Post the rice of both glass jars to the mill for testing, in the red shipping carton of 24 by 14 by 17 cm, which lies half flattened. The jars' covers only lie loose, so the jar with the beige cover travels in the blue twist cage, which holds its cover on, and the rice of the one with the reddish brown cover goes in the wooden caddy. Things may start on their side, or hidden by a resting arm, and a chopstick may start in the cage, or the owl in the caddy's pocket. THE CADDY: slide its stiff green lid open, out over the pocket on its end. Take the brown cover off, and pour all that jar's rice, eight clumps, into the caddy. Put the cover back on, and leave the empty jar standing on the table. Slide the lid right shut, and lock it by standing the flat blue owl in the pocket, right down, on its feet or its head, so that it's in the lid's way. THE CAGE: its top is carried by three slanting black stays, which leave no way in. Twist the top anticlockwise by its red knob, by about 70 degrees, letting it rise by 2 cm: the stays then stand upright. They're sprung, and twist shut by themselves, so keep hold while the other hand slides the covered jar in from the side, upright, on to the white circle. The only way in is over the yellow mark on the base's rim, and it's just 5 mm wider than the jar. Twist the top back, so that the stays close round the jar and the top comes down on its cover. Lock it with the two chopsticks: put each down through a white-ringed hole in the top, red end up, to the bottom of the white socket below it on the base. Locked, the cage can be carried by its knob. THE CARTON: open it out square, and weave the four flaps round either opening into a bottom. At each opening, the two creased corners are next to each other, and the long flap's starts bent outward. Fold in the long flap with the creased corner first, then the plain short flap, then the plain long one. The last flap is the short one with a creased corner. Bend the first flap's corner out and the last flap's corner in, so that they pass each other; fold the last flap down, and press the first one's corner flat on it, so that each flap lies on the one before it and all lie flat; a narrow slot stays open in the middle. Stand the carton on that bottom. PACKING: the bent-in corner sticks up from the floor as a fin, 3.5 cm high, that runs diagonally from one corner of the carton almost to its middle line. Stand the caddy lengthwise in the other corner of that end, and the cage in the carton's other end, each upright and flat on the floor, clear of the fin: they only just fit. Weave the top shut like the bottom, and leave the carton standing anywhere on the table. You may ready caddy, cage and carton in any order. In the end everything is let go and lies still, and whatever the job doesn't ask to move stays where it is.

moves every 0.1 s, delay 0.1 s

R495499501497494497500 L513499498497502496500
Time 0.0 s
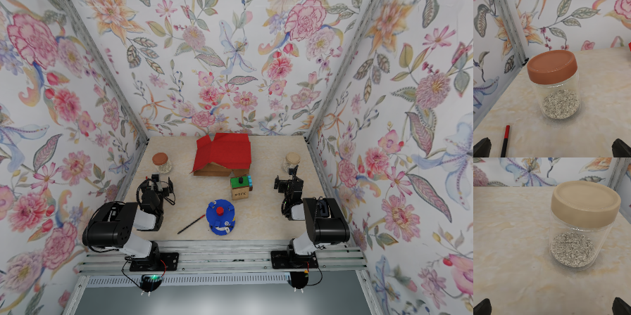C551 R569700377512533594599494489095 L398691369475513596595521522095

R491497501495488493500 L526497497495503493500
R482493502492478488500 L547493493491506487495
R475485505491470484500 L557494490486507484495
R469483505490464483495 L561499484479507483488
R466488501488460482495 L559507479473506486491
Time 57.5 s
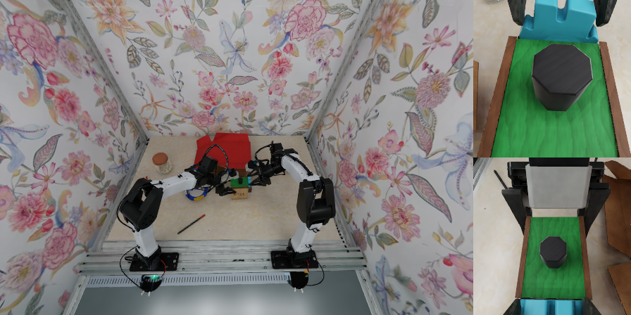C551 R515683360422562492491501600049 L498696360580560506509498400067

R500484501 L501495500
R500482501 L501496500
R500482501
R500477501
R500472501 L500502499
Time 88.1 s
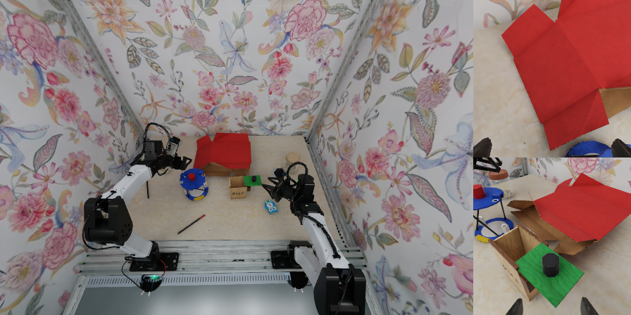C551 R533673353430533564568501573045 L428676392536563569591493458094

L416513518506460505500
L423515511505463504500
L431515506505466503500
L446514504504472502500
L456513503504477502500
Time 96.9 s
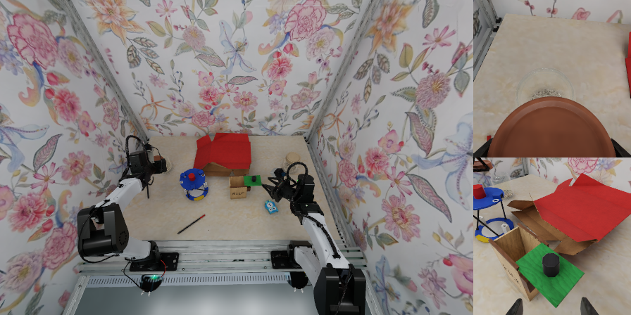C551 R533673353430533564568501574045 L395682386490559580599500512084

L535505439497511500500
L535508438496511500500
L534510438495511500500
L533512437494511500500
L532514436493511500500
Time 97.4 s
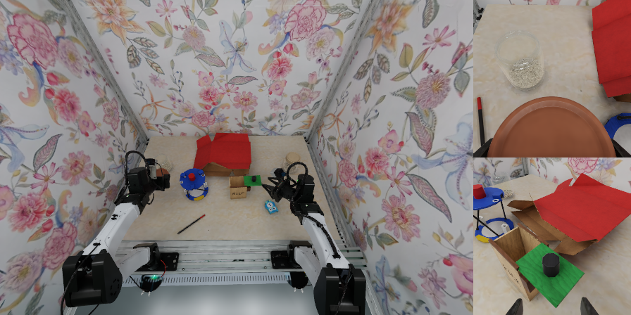C551 R533673353430533564568501574045 L407680364499557582600501501084

L530517435492510500500
L529520434491510500500
L519522452490506500500
L508523470490502500500
L500523485490499501500
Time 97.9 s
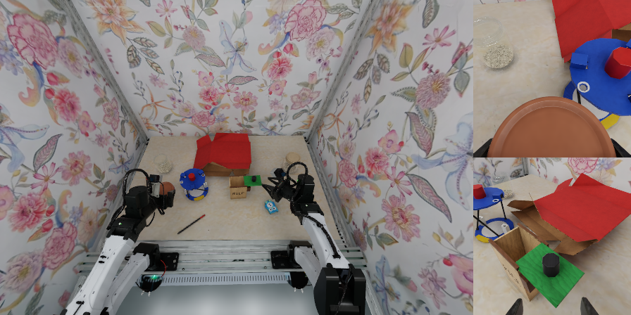C551 R533673353430533564568501574045 L419677344511556582599500487084

L499520490492499501500
L499515492495500501500
L499513493496500500500
L500513493496500500500
L501512493496501500500
L501512493496501500500
L501512493496501500500
L501512493496501500500
L501511493496501500500
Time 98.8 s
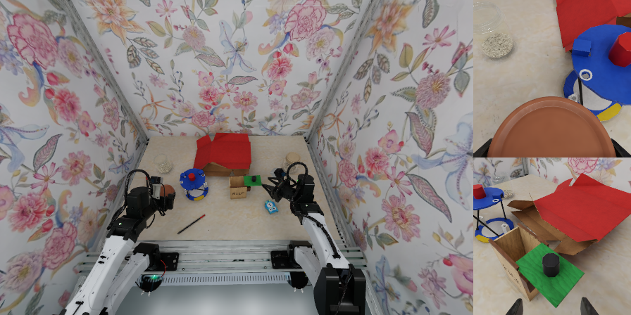C551 R533673353430533564568501574045 L418680343509559580599500488084

L501509494497500500500
L501505496
L501503497
L501503498
L501502498
L501502498
L501502498
L501502498
L501502498
L501502498
L502502498
L502502498
L501521498
L501540498
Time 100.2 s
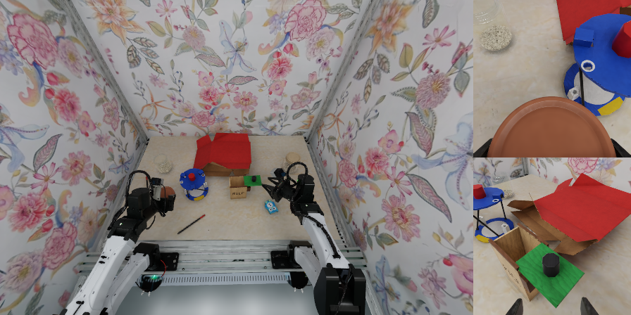C551 R533673353430533564568501574045 L418683341509562578599500488084

L501554499
L502551503503501500500
L502540508507501499500
L503536512509501499500
L503522513509501499500
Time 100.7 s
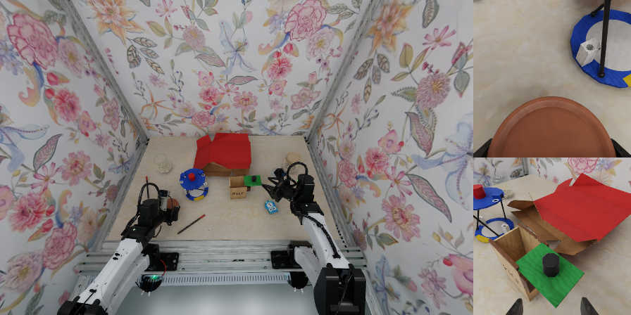C551 R533673353430533564568501574045 L418709338508568573599500489084

L504509514510501499500
L504496516512501499500
L504497514511501499500
L503498509507500499500
L502495508506500499500
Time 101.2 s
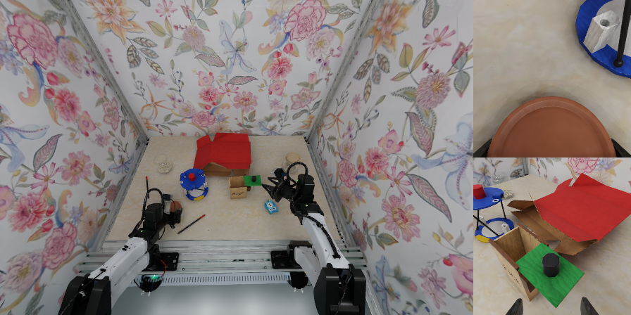C551 R533673353430533564568501574045 L418717339509565575599500489084

L502494505505500500514
L502494504504501500511
L502495502503501500507
L502496502
L502485496
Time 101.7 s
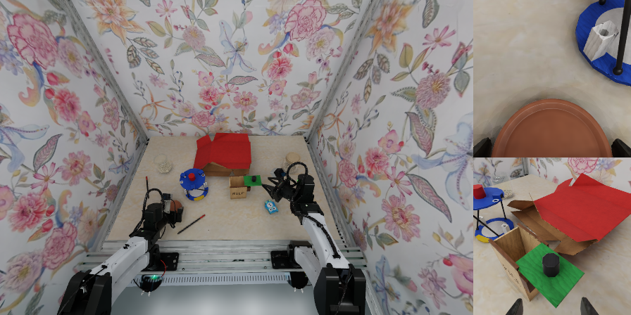C551 R533673353430533564568501574045 L418716340509564577599500489094

L501473491
L500461487
L500462484
L490478501495495500500
L480489521496490500500
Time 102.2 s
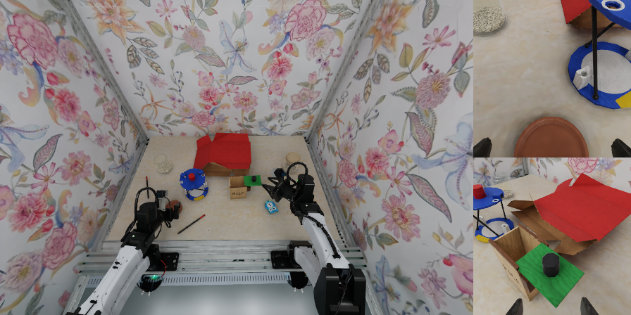C551 R533673353430533564568501574045 L418700340509555583599500489094

L471494543502487500500
L469484558511487500500
L469473571522489501500
L469465579529491502500
L469465582534492503500
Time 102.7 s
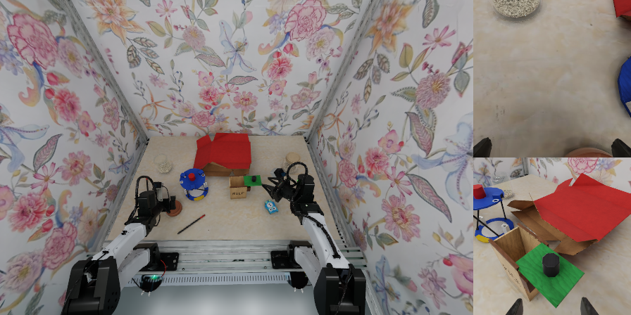C551 R533673353430533564568501574045 L406708353495563577600500506094

L469465582537493504500
L474460578538495505500
L477458572538496505500
L482456558535497505500
L485461544530498505500
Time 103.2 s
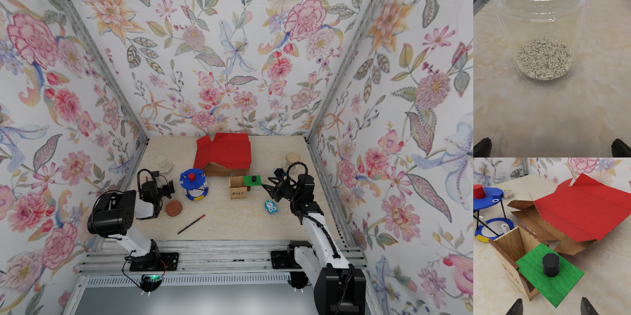C551 R533673353430533564568501574045 L396710378487542590599500515094

L491466526522498503500
L495471515515499502500
L498477508510499502500
L498484506507499501500
L498487505506499501500
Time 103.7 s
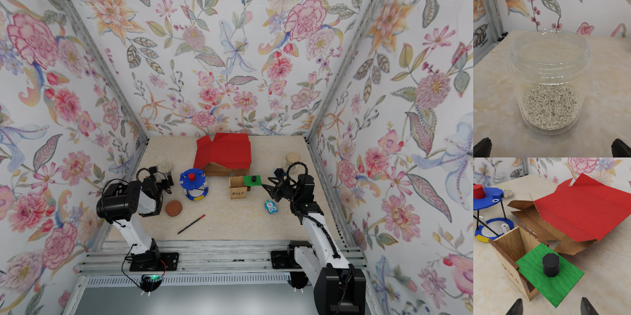C551 R533673353430533564568501574045 L393704386484526595599500516094

L498488504505500501500
L499489504505500501500
L499491504504500501500
L499491504504500501500
L499492504504500500500
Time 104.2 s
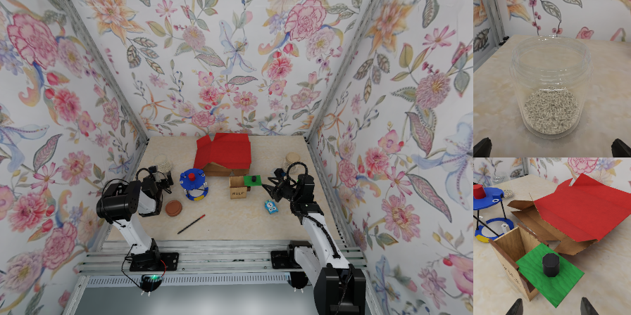C551 R533673353430533564568501574045 L393703386484524596599500516094

L499492504503500500500
L499492504503500500500
L499492503503500500500
L499493503503500500500
L499493503503500500500
L499493503503499500500
L499493503503499500500
L499493503503500500500
L499493503503500500500
L499493503503500500500
L499493503503500501500
L499493503503500501500
L499493503503500500500
L499493503
L499494503
L499494503
L499494503
L499494503
L500494503
L500494502
L500494502
L500494502
L500494502
L500494502
L500495502
L500496502
L500497502
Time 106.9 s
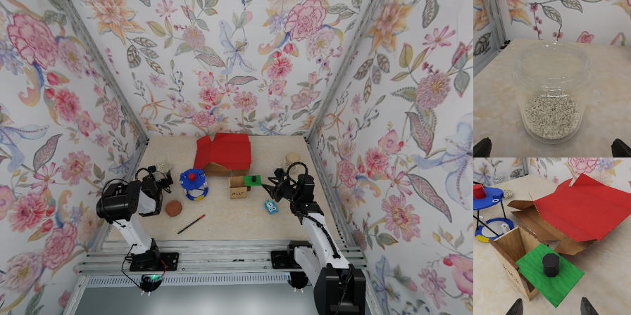C551 R533673353430533564568501574045 L392702387484522596599500517094

L500498501
hold
hold
L498504512
L496508523
L495513531
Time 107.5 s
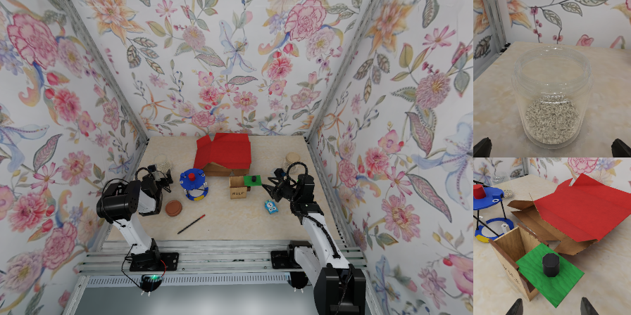C551 R533673353430533564568501574045 L392701389484520597599500517094

L495516530
L495516528
L496516527
L496517524497500500500
L497519520495500500500
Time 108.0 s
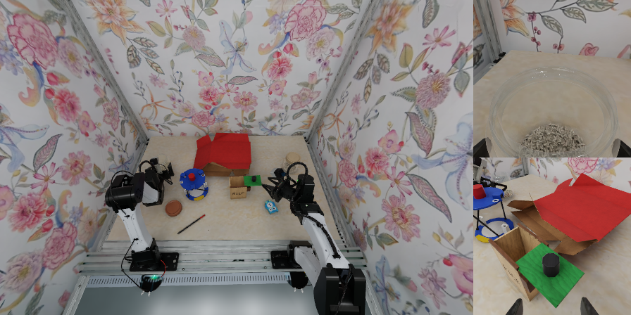C551 R533673353430533564568501574045 L390703402484517597599500517094

L498518511494500499492
L500517503494500499492
L501516498494500499484
L501516498495500500484
L501516498495500500484
